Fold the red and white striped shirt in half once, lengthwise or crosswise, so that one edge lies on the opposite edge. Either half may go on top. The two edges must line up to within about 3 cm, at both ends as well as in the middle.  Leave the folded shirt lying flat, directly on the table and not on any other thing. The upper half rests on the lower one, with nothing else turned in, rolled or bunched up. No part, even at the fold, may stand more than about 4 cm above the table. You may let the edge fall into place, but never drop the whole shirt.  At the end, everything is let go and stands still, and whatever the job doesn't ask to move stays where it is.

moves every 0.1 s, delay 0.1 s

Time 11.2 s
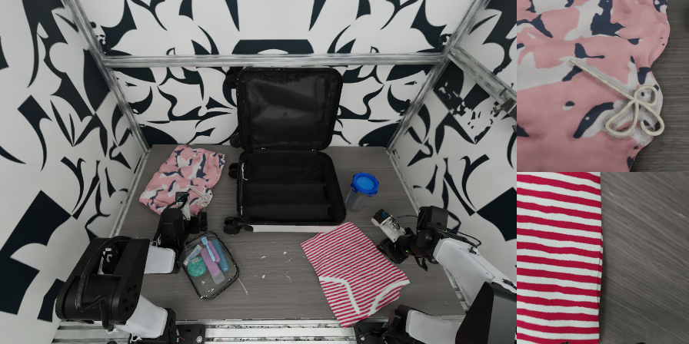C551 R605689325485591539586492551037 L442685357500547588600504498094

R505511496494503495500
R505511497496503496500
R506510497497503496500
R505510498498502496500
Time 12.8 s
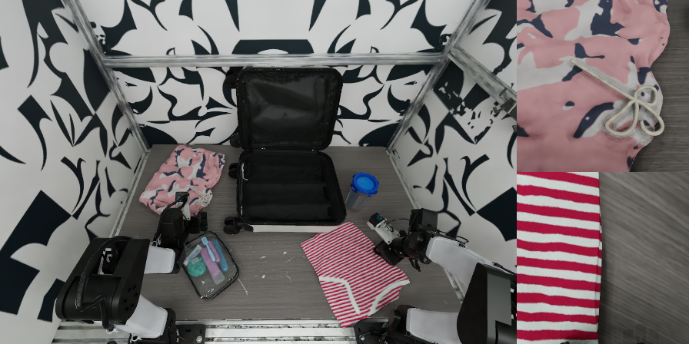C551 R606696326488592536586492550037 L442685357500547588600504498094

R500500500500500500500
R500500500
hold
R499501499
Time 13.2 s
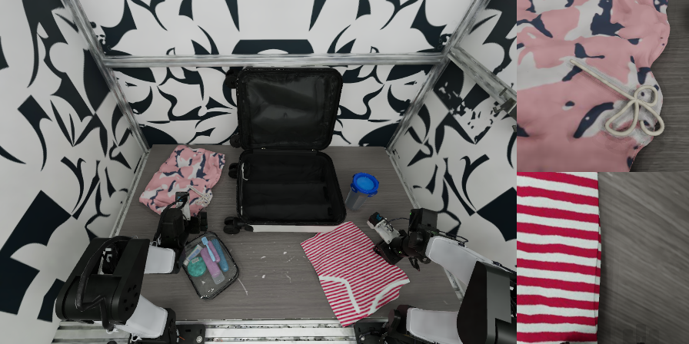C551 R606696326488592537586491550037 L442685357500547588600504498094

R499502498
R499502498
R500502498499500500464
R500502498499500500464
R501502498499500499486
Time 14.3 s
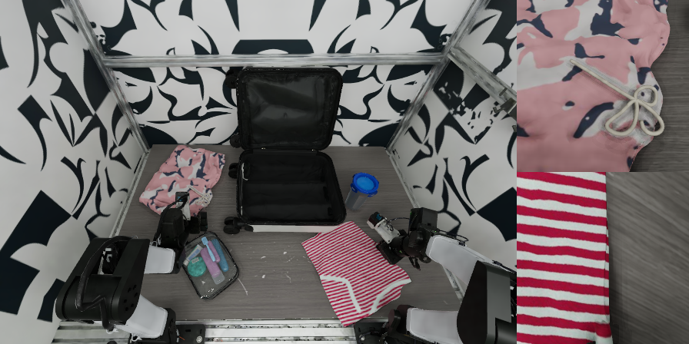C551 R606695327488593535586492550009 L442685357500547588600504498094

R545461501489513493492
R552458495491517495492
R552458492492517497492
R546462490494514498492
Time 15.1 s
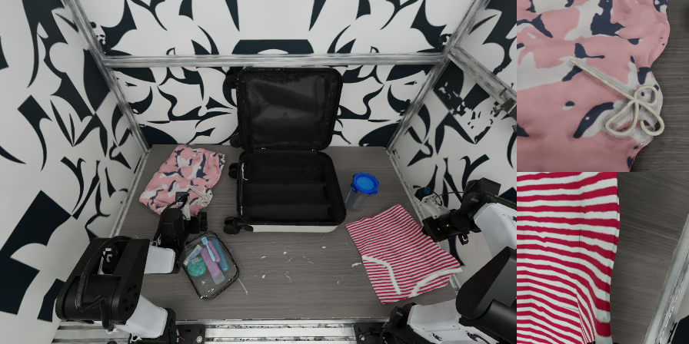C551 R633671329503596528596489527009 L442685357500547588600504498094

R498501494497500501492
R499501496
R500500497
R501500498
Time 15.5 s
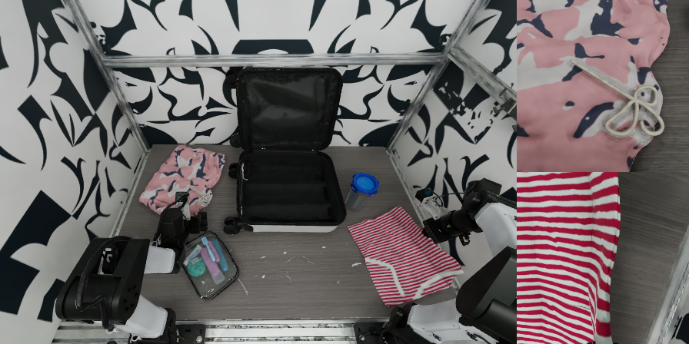C551 R633671328502597525596491527009 L442685357500547588600504498094

hold
hold
hold
hold
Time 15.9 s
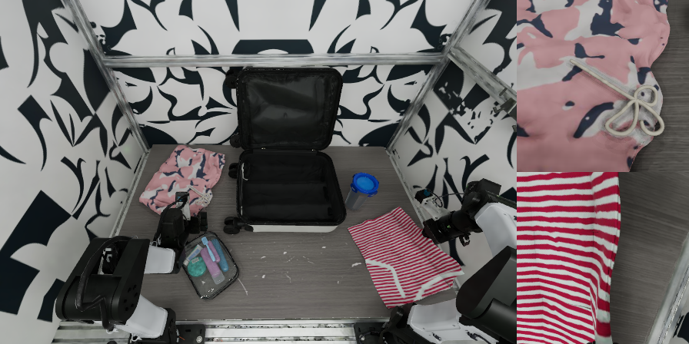C551 R633672327502597524596492528009 L442685357500547588600504498094

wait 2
R492489499
R483480497501499498492
R471479493501501497492
R461480489502502495492
R457486485502505495492
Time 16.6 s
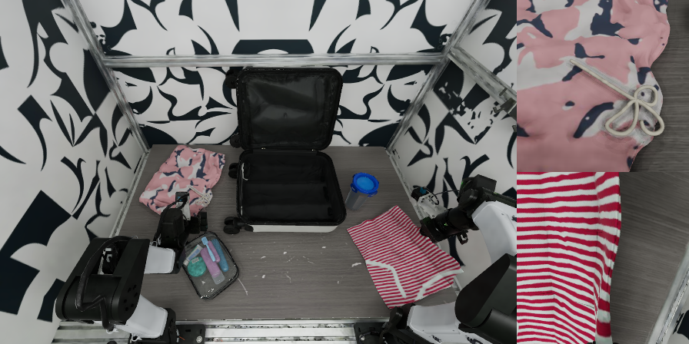C551 R628667327503597525595489530009 L442685357500547588600504498094

R468497484500506497492
R471507483499507497492
R470513484500507496492
R464516483501506494492
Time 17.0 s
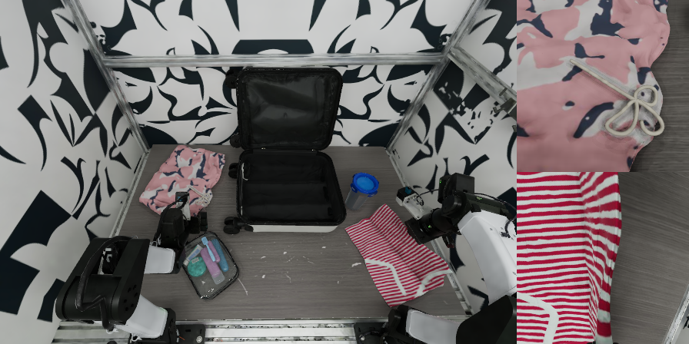C551 R615664324508596526594484531009 L442685357500547588600504498094

R474511488503506494492
R481516492504508494493
R483523494505509493493
R482528494504508493493
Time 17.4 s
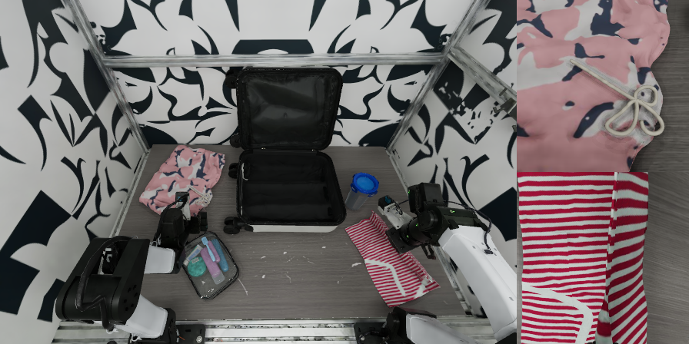C551 R604669320513596526592479532009 L442685357500547588600504498094

R483530496505507493493
R490529499507508493493
R493527501508508494493
R492521502508508495493
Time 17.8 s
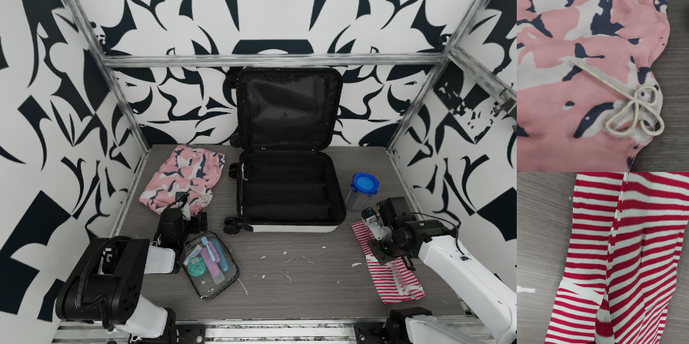C551 R597678316519595525591473532009 L442685357500547588600504498094

R492514504509509495493
R492511504508509496493
R494510502507509497493
R497509501506508497493
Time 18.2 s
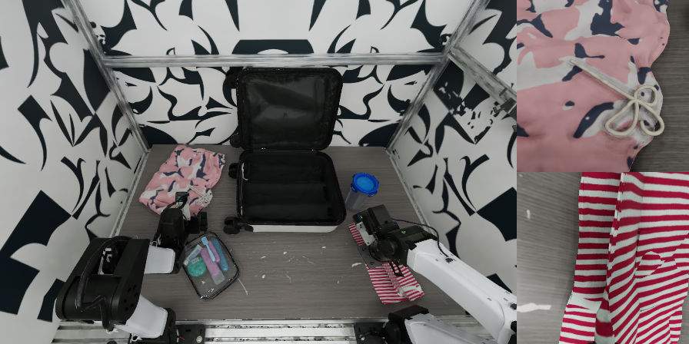C551 R593683316524593528590468529009 L442685357500547588600504498094

R498508500506508498493
R497508499505507498493
R497509499505506498493
R497509498505506498493
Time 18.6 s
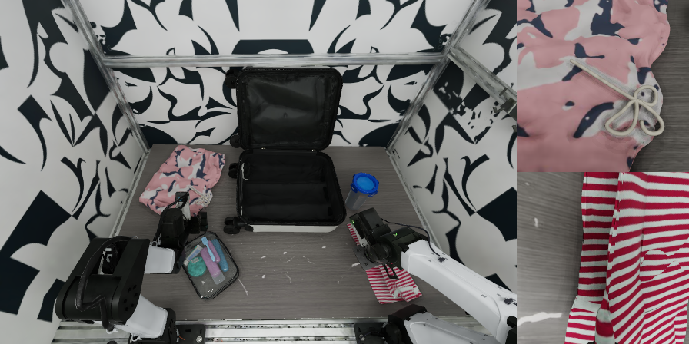C551 R590684316527591530591465524009 L442685357500547588600504498094

R499508499504506498493
R501506500504505498493
R503505500503504499493
R504503500503503499493
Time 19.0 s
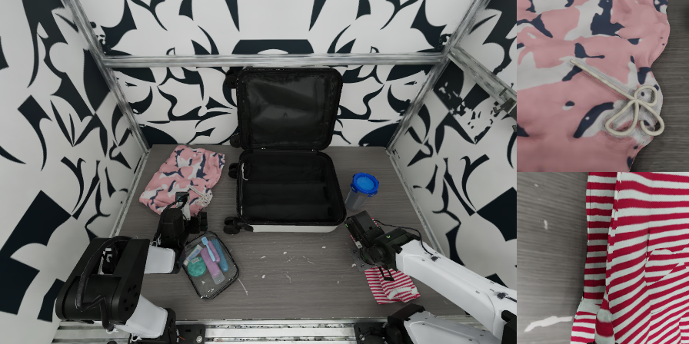C551 R589685315528591531591464522009 L442685357500547588600504498094

R504503500503503499493
R504503500503503499493
R504503500502502499493
R502501500
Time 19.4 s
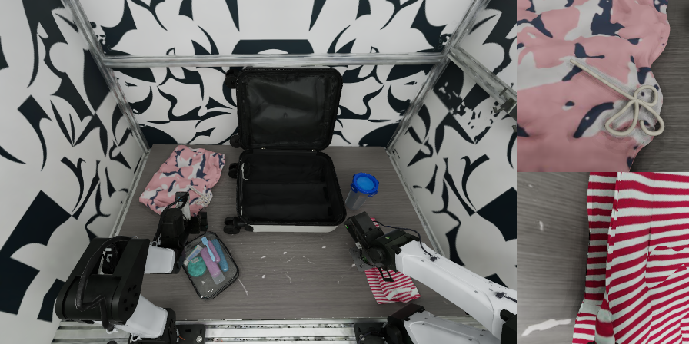C551 R589686315530590531591463520009 L442685357500547588600504498094

hold
hold
hold
hold
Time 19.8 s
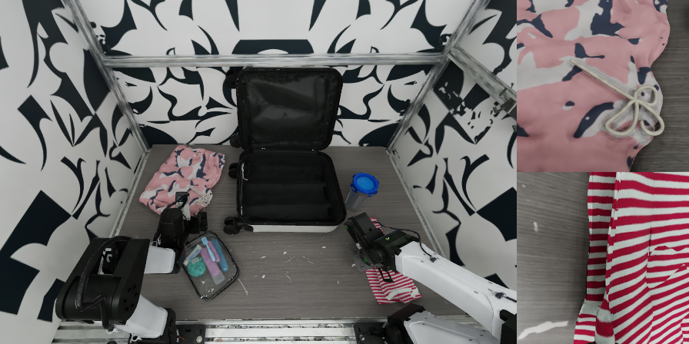C551 R590686315530590532591463519009 L442685357500547588600504498094

hold
R500500500500500500528
R500500500500500500529
R500500500500500500521
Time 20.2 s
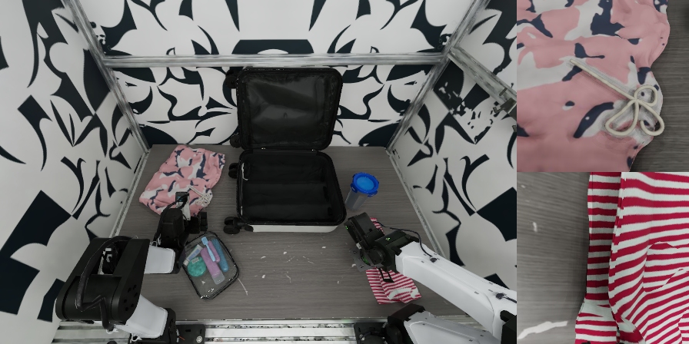C551 R590686316530590532591463518025 L442685357500547588600504498094

hold
hold
hold
R497488497
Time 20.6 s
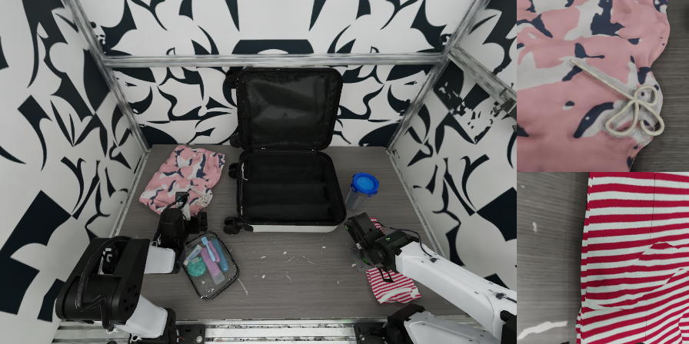C551 R590686316530590532591463518036 L442685357500547588600504498094

R494476494
R492457492
R492443492
R495436489
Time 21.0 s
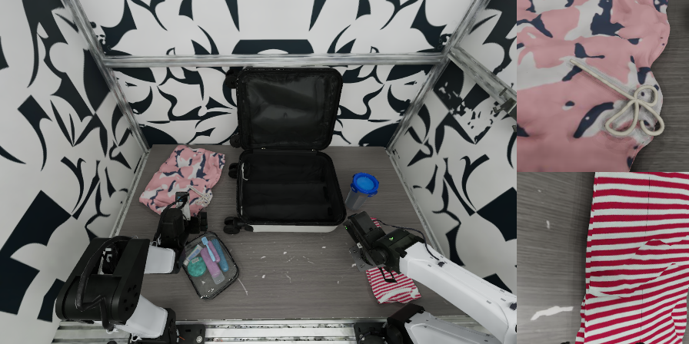C551 R587679315529589535591463519036 L442685357500547588600504498094

R499437485496502498500
R504459484495502497500
R507480485494502496500
R509496486494502496500
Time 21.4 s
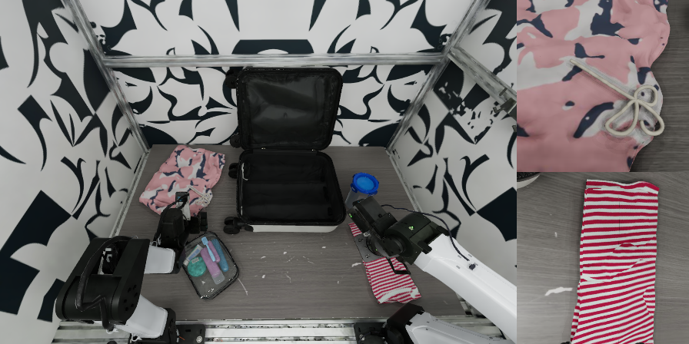C551 R584661315527589537592464518036 L442685357500547588600504498094

R506498491495501497500
R503497496497501498500
R502497498
R501496500
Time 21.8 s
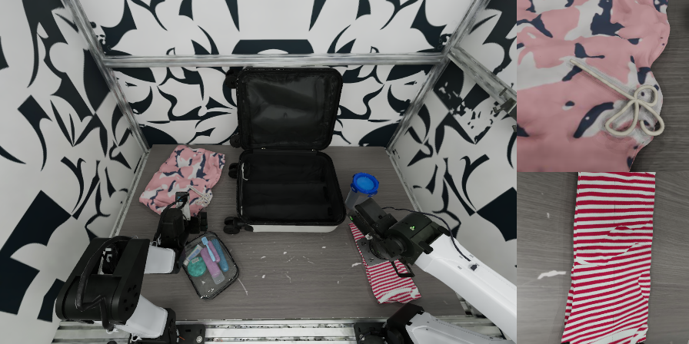C551 R586661312530590533591463518036 L442685357500547588600504498094

R500497501
R500498501
hold
hold
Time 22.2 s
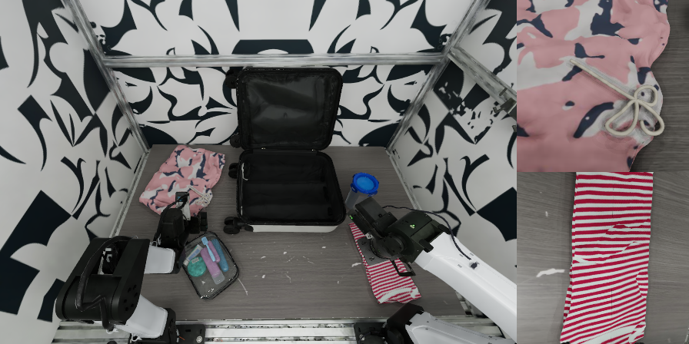C551 R586660312531590532591463518036 L442685357500547588600504498094

hold
hold
hold
hold
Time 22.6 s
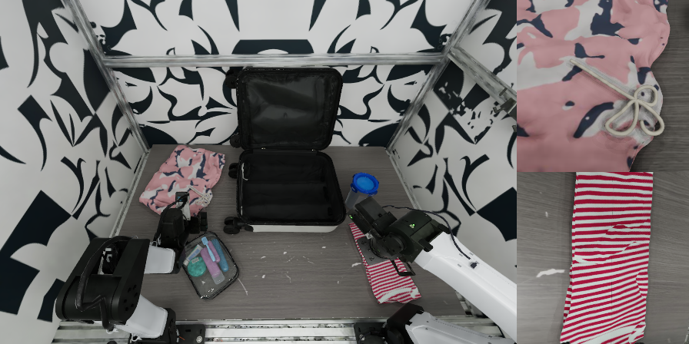C551 R586660312531590532591463518036 L442685357500547588600504498094

hold
hold
hold
hold
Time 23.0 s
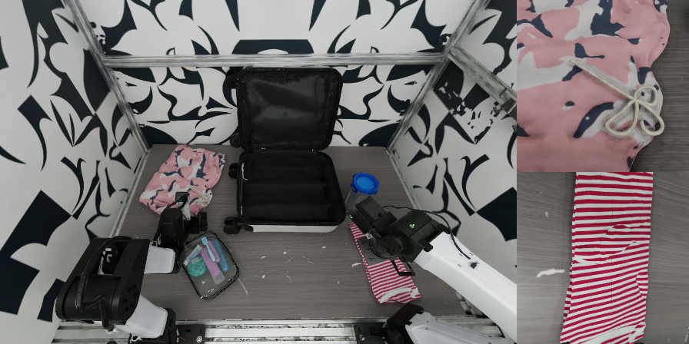C551 R586660312531590532591462518036 L442685357500547588600504498094

hold
hold
hold
hold
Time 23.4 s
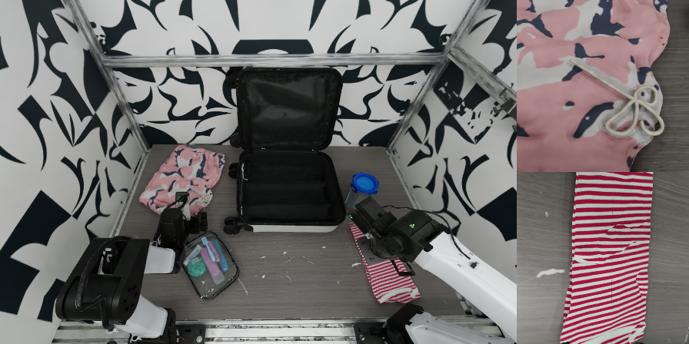C551 R586660312531590532591462518036 L442685357500547588600504498094

done
